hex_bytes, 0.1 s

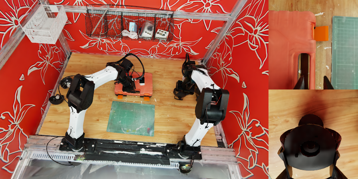R 332 796 483, 2 100 4, 97 -1 -24, 59. L 17 805 508, 51 86 -3, -5 -1 -100, 28. Camera 897, 2 84 54, 100 -2 0

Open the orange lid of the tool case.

8027FF82C7FD7F380582780D8107F0800800800B20
